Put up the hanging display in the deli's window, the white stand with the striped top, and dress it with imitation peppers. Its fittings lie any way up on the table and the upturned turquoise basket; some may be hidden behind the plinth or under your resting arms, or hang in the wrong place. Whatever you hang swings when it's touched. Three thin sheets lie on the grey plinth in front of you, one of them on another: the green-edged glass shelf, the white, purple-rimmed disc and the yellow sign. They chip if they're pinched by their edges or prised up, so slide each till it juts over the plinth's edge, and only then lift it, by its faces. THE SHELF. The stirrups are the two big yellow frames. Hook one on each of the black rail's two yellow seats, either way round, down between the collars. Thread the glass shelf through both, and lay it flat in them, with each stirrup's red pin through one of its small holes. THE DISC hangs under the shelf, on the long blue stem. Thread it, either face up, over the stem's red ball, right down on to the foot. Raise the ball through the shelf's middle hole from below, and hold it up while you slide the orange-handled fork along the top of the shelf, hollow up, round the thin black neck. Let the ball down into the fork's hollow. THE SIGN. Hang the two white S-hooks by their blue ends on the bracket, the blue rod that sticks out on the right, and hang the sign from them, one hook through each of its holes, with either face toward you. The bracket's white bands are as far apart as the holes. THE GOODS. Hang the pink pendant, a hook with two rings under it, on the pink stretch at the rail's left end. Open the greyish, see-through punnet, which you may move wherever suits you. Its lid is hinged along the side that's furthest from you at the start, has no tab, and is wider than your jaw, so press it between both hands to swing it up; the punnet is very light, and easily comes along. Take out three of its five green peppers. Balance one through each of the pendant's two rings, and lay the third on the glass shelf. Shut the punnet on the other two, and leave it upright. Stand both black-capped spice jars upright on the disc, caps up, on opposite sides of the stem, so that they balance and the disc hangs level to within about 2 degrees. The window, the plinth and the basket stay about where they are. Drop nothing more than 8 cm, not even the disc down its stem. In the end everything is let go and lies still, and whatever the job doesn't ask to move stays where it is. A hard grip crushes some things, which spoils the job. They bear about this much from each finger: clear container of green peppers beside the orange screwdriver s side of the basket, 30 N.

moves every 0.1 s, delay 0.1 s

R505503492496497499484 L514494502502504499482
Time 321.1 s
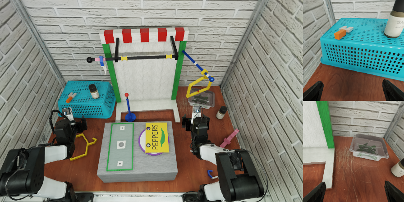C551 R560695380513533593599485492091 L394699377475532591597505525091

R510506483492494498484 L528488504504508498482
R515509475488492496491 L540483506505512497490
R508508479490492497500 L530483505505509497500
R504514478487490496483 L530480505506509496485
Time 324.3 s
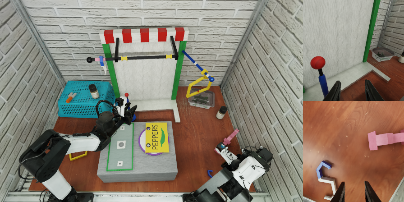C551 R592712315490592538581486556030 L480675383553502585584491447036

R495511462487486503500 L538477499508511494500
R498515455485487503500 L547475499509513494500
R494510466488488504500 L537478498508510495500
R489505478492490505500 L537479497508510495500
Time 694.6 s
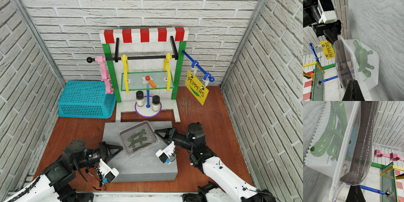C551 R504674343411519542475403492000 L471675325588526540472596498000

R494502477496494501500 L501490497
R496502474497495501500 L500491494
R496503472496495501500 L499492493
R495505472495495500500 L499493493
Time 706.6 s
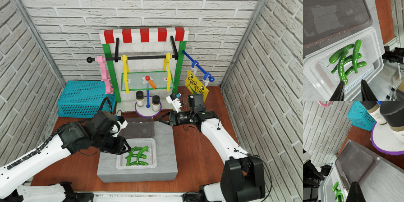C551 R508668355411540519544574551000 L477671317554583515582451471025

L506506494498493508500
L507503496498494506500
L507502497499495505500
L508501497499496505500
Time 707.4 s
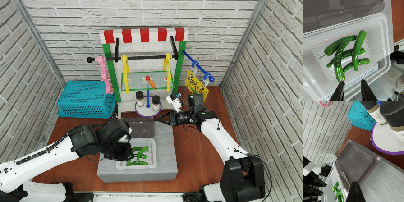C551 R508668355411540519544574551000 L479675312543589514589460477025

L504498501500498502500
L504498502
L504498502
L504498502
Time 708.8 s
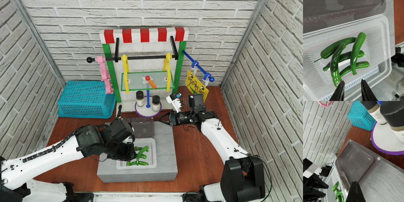C551 R508668355410540519544574551000 L482678313541590514590462479025

L511520501
L510516501
L508514501
L507514501
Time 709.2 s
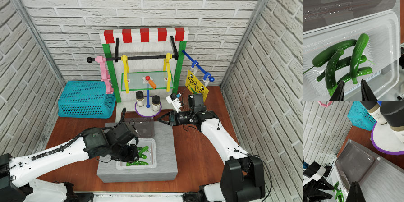C551 R508668355410540519544574551000 L484683313541590514590462478025

L506514501
L505514501
L505514500
L504513500
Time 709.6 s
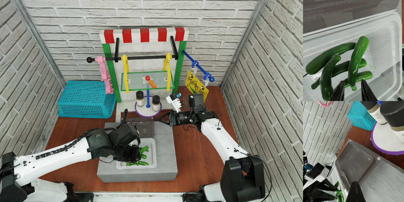C551 R508668355410540519544574551000 L486685314542590514590462478025

L502510499
L501508499
L500507499
L500508499
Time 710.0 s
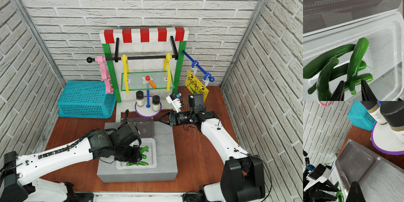C551 R508668355410540519544574551000 L487686314542590514589461478025

L499508499
L499506499
L500503499
hold
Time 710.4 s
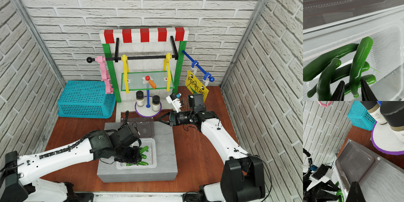C551 R508668355410540519544574551000 L487688314542590514590462478025

L501500500500501499495
L500500500500501500495
L500500500500501500493
L499500500500500500493
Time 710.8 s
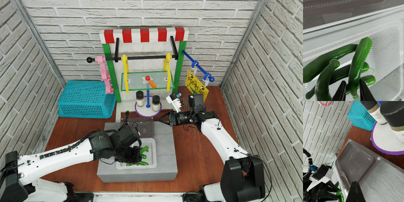C551 R508668355410540519544574551000 L487688314542590514589461477020

L499500500500500500493
L499500500500500500494
L500499500500500500495
L500499500500500500495
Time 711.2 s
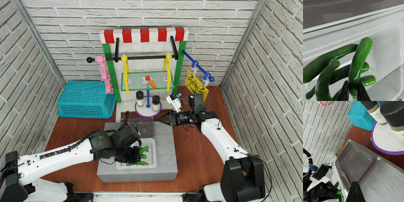C551 R508668355410540519544574551000 L487688314542590514589461477011

L500499500500500500495
L500499500500500500495
L500500500500500500495
L500499500500500500495
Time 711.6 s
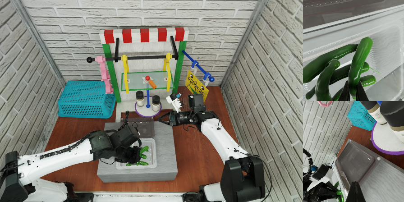C551 R508668355410540519544574551000 L487688314542590514589461477008

L500499500500500500495
L500499500500500500506
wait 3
L499491500
L500482500
L500474500
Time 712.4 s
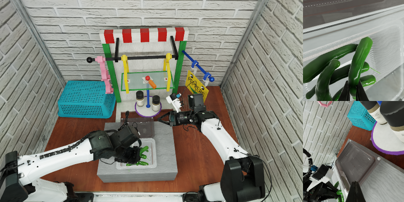C551 R508668355410540519544574551000 L487687313542590513590462478008

L501469500
L499471500
L496474499
L486470508504503504500
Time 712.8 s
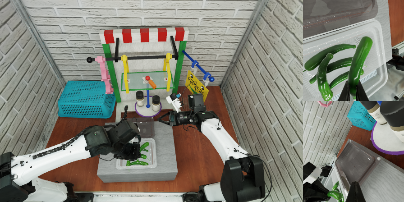C551 R508668355410540519544574551000 L488678314544589515589460477008

L476465518510505506500
L468468525514507507500
L463473529517508508500
L464480524516508508500
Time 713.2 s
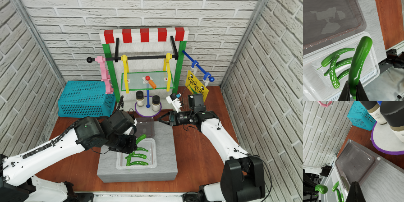C551 R508668355410540519544574551000 L483668320542588520589464470008

L465478524517509507500
L466475526519510506500
L470476525518509505500
L469476526519509506500
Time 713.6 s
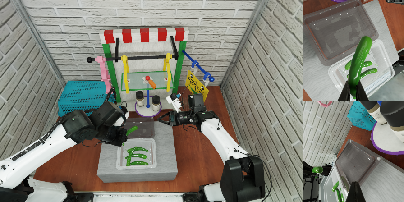C551 R508668355410540519544574551000 L471663329537587532588477459008

L469476527520510506500
L472477525518509505500
L471475526519510505500
L472473527520511505500
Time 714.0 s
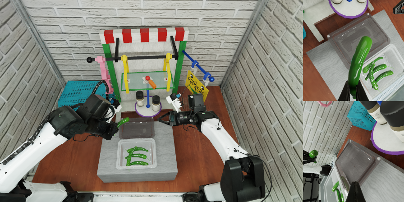C551 R508668355410540519544574551000 L463659336535584540586488451008

L475475525519510504500
L476472526521510504500
L477470527522511504500
L480472525520511503500
